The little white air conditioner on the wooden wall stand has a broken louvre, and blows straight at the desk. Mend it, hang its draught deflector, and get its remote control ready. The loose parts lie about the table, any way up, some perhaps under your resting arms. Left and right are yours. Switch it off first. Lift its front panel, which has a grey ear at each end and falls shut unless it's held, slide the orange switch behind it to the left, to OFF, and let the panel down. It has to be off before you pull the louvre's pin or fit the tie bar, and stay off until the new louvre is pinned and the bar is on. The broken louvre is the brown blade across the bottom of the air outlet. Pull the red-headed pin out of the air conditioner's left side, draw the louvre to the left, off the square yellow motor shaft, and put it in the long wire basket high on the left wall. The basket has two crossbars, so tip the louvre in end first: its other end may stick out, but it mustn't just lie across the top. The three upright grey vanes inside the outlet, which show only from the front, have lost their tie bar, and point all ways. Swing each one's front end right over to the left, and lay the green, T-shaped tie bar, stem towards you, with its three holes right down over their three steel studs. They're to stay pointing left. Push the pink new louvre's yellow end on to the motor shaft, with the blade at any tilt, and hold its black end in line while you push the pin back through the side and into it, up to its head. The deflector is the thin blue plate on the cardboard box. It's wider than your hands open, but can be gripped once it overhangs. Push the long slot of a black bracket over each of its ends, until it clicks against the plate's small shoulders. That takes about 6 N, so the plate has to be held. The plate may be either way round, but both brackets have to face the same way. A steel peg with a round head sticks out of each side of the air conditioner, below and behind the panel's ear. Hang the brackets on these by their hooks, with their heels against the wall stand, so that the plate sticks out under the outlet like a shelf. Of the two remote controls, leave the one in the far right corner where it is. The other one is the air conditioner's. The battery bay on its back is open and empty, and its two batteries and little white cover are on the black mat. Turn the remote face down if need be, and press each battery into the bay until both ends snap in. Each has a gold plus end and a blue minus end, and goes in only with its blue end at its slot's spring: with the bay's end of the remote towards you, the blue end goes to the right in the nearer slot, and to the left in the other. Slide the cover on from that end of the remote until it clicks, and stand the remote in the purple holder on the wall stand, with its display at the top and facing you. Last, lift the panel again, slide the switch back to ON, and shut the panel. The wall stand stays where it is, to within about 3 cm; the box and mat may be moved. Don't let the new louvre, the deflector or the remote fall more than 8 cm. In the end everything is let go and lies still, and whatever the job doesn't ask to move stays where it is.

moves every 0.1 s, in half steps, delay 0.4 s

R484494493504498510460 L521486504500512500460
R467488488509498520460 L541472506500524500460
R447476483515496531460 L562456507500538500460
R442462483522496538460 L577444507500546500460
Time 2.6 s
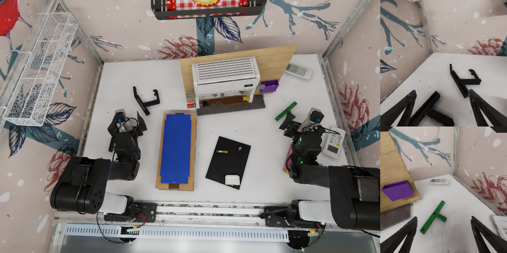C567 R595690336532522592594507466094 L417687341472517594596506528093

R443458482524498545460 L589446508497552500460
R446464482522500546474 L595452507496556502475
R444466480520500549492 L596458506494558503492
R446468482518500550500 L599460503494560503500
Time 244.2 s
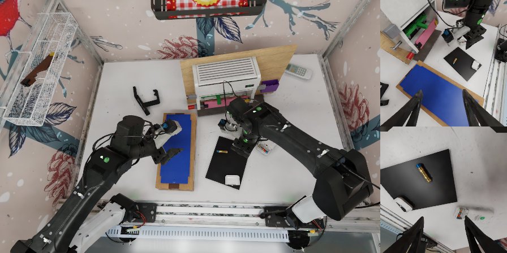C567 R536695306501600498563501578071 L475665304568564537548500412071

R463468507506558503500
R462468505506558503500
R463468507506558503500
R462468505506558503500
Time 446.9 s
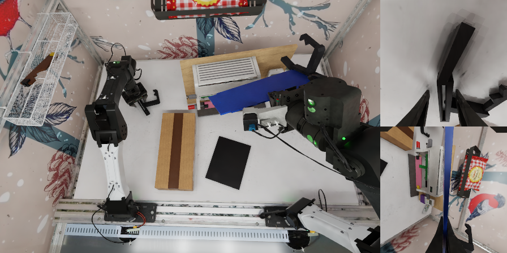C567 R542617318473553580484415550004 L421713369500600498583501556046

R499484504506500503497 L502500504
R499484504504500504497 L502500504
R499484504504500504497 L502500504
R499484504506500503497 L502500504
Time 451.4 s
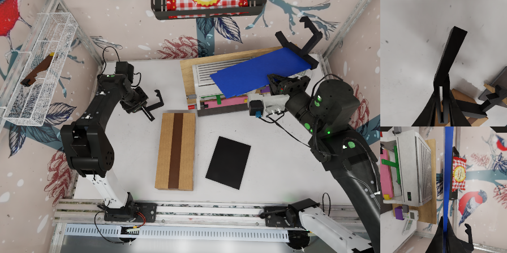C567 R545621336458519589497402520004 L433693353511597524577477559020

R489470506523492502497 L562416507541498462490
R489472497518494501497 L567406505541500459490
R487474493516496501497 L571398507544502456490
R486476492514496500497 L567406505539504459490
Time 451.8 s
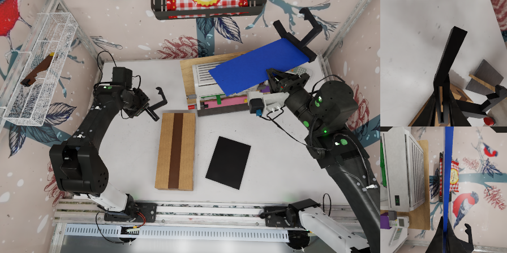C567 R543619338454508588499400509004 L440684347521590539571459557020

R487482490511496500497 L571398504540506458490
R486486489508498500497 L572392502541508457490
R490486490507500501497 L568402501537510458490
R494484492508500500497 L569392497539512457490
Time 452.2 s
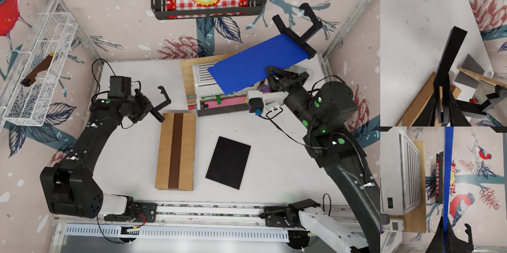C567 R542618338453506588499400506004 L446678343530582549564445553020

R500486494507500501497 L572386497540514455490
R503486494507500501497 L568392495537514458490
R501486493507500501497 L571384493537516455490
R501486493507500501497 L572378491538518454490
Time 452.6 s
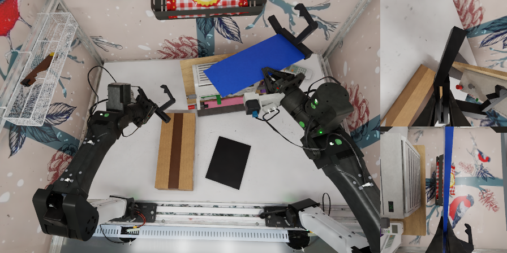C567 R540618338452506588498400506004 L453671340540571557556431546020

R501486493507500501497 L568384490536518457490
R500484494507500501497 L570376484537520455490
R500484494507498501497 L570372481538522454490
R500484494507498501497 L567378481536524457490
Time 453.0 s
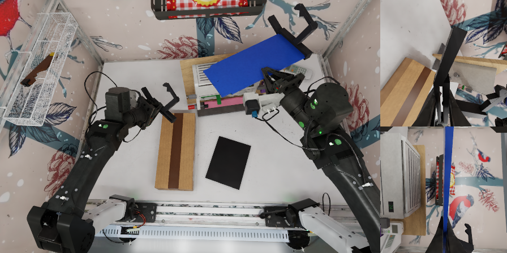C567 R540618338452506588498400506004 L460663336552559562546420538020

R500484494507498501497 L569372477536526457490
R498484493507498501497 L570366473537528455490
R498484493507498501497 L563374472536526459490
R500484494507498501497 L563370466536528457490
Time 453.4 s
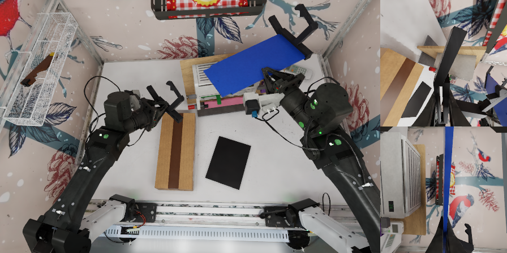C567 R540618338453506588498400506004 L468654332563545564535411529020

R498484493507498501497 L565366460537530455490
R500484494507498501497 L557376463534528461490
R500484494507498501497 L557380463534530461490
R498484493507498501497 L556382465533530462490
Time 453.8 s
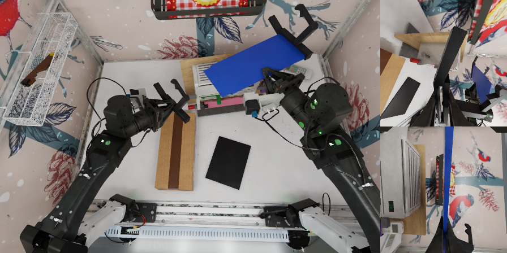C567 R541618338453506588498400506004 L475646329573531561523405520020

R500484494507498501497 L546396469530526468490
R500484494507498501497 L546400480529520472490
R500484494507498501497 L544406492528516477490
R498484493507498501497 L538414498528512479490
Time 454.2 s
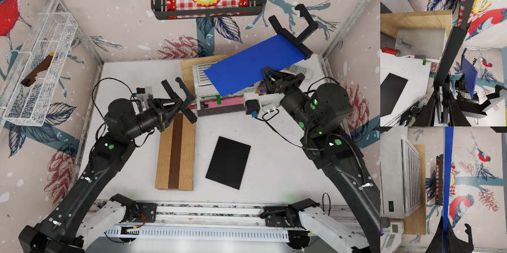C567 R541618338453506588498400506004 L483638325581517556511402513020

R500484494507498501497 L534416502526510481490
R500486494507498501497 L528410505528508482490
R498488496507498501497 L527408504528508482490
R498488496507498501497 L526408505528506482490
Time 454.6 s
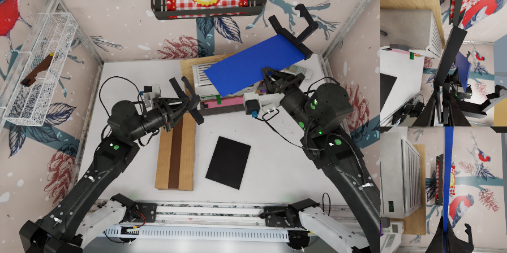C567 R541618338453506588498400505004 L489635323585511551506401511020

R500488497507500501497 L524408504526506484490
R500486497507500501497 L523410502526506484490
R500480497507498501497 L516412501526506484490
R499474499510498501497 L510416498525506485490
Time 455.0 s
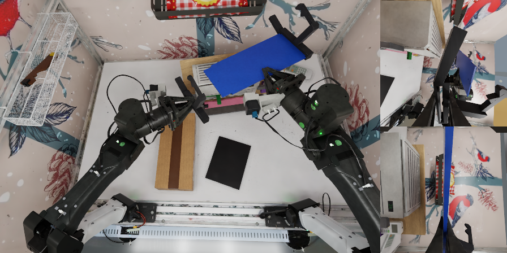C567 R541618338453505588499400505004 L492635325586510551505401511020

R499470499511498503497 L508418497525508485490
R499472499510498501497 L510418496525508485490
R501474499509498503497 L508418494525508485490
R501476499509498503497 L508418494525508485490
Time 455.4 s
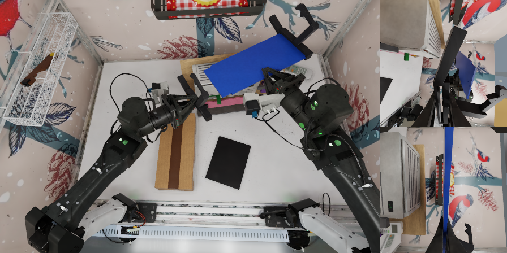C567 R541618338453505588499400505004 L494635326585510551505401510020

R499476499509498503497 L510416496525508485490
R497476497507498501497 L508418494525508485490
R497478497507498501497 L510416496525508485490
R499478499507498501497 L508418494525508485490
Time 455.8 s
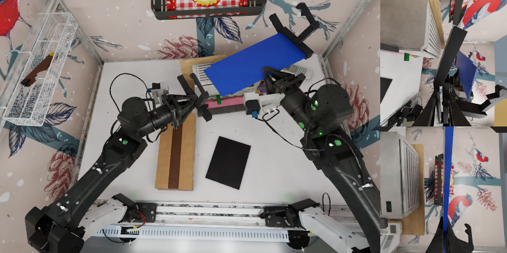C567 R541617338453504588499400504004 L494635326585510551505401510020

R499478499507498501497 L508416494525508485490
R499478499507498501497 L508418494525508485490
R499478499507498501497 L510418496525508485490
R499478499507498501497 L508418494525508485490
R499478499507498501497 L508418494525508485490
R497480497507498501497 L510416496525508485490
R499482499 L508418494525508485490
R499486499 L508418494525508485490
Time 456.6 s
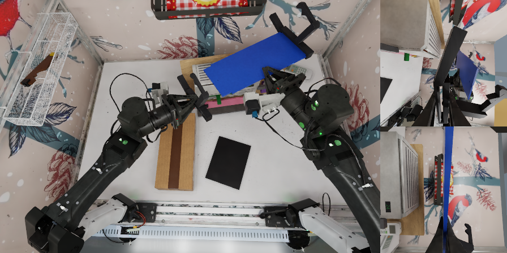C567 R540617338452503588499400503004 L494635326585510551505401510020

R500488500 L508418494525508485490
R500490500 L510418496525508485490
R500492500 L510418496525508485490
R500492500 L507424496524506487490
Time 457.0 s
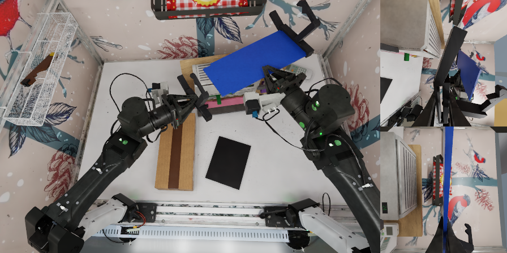C567 R540616337452501588499400501004 L494635326585510551505401510020

R500492500 L507436496520506488490
R500492500 L506440494520506488490
R500492500 L506440494520508488490
R500492500 L507440493520508488490
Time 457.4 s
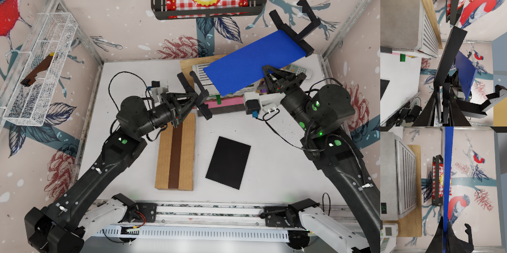C567 R540615337452501588499400500004 L494632326585507552504400508020

R500492500 L506440494518506490490
R500492500 L507442496518506490490
R500492500 L507442496518506490490
R500496500 L506442494518506490490
L506444494518506490490
L506442494518506490490
L507444493518508490490
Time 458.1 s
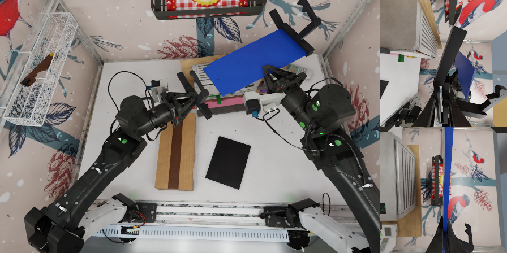C567 R540614337452500588499400500004 L494631326585507552504400507020

L507442493518508490490
L506444494518506490490
L507444496518506490490
L506442494518506490490
R500500500 L500500500500500500490
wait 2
L503490497
L503486497506504497490
L503484497507504496490
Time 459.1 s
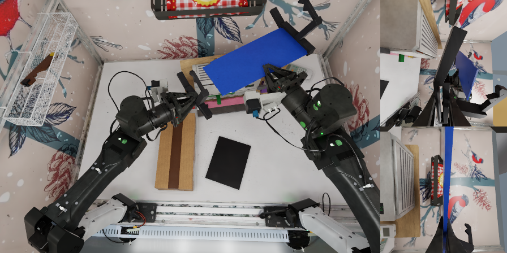C567 R540614337452500588500400499004 L494633326585509552505401509020

L506470497511504494490
L508440494520508488490
L510426493524510487490
L510428493524510487490
R500504500 L508434494521508487490
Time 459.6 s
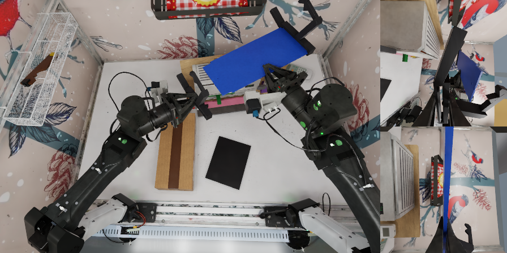C567 R540614337452499588500400499004 L493633326585510552505401510020

R500504500 L506444494518506490490
R500504500 L504450496515506490490
L504452496514506491490
L504452496514506491490
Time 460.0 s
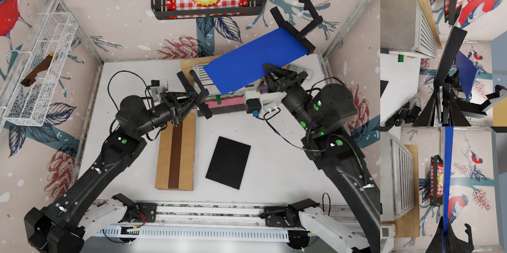C567 R540613337452499588500400499004 L494630326586506551503400506020

L506454497514506491490
L506454497514506491490
L506454497513506493490
L504454496513506493490
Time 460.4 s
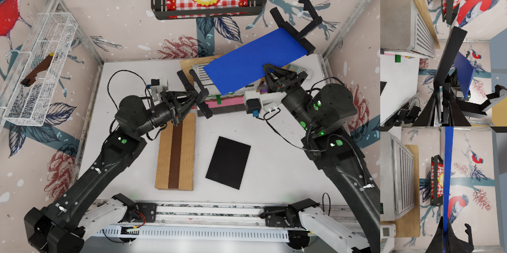C567 R540614337452500588499400499004 L494630326586505551503400505020

L504454496513504493490
L504456496513504493490
L504456496513504493490
L503456497513504493490
L503456497513504493490
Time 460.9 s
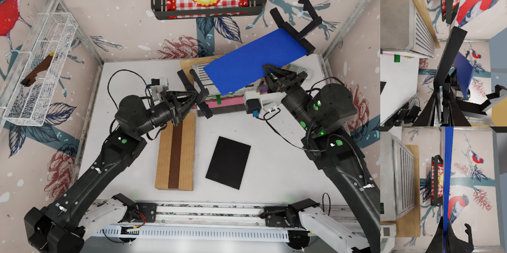C567 R540614337452500588499400500004 L494629326586505551502400505020

L503456497513504493490
L503456497513504493490
L503456497513504493490
L503460497513504493490
L503472497508504494490
L503488497
L503496500
hold
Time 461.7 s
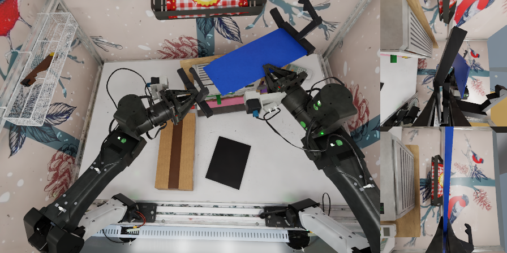C567 R540614337452500588499400500004 L494626326587501550500400502020

hold
hold
L500496500
L500496500
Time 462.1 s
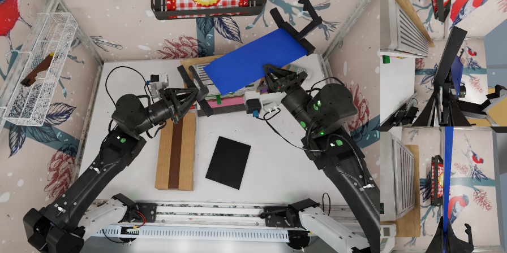C567 R540614337452500588499400500004 L495624325587499549499400500020

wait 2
L503488500
L504482501499502501490
L503474506
L500478508
L502486510493500504490
L502494510492500506490
L502500510490500507490
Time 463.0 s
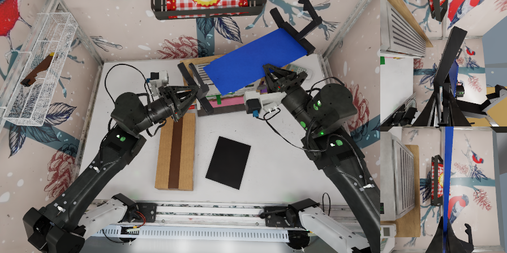C567 R540614337452500588499400500004 L495619326588497548498400497020

L500504508490500507490
L502508507490498507490
L502512507492498506490
L502514507492496506490
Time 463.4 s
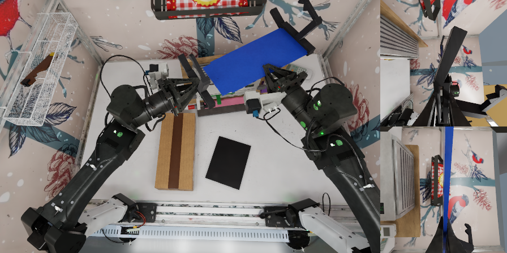C567 R540614337452500588499400500004 L496613326588496547497400496020

L500514506493498504490
L499514504493498504490
L497516506494498503490
L500516503494498503490
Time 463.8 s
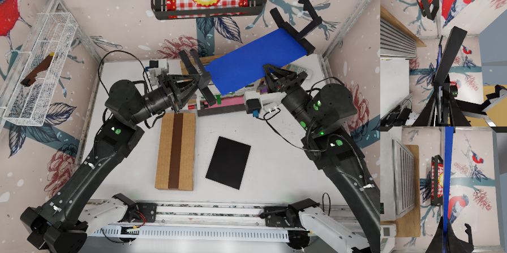C567 R540614337452500588499400500004 L497611327588496547497400497020

L500516503494498503490
L500516503494498503490
L499516504494498503490
L499516504494498503490
L499516504494498503490
L499516504494498503490
L499516504494498503490
L499516504494498503490
L499514504496498504490
L500512503
L500508503
